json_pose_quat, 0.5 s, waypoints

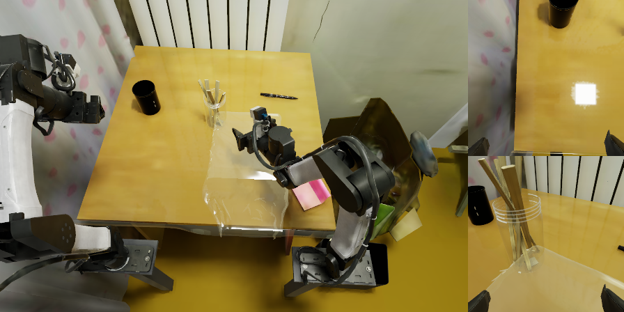R 407 -50 113, 82 53 -20, 54 -84 -3, 92. L 275 360 309, 49 2 -87, 2 -100 -1, 92. Camera -147 -31 841, 51 2 -86, 5 -100 0
{"right": {"position": [0.407, -0.050, 0.113], "rotation": [0.188, -0.747, -0.209, -0.603], "gripper": 0.092}, "left": {"position": [0.275, 0.360, 0.309], "rotation": [0.009, -0.967, -0.010, -0.255], "gripper": 0.092}}

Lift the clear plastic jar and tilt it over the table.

{"right": {"position": [0.421, -0.024, 0.115], "rotation": [0.199, -0.715, -0.224, -0.631]}}
